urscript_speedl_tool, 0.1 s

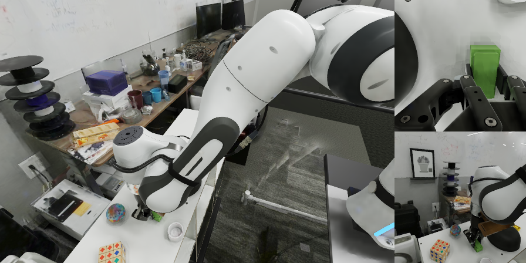R -148 616 321, 2 100 0, -43 0 -90, 32. Camera 633, 0 63 77, 100 0 0

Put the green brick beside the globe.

speedl(in_tool([0.000, 0.000, 0.000, 0.00, 0.00, 0.00]), a=5)
rq_move(207)
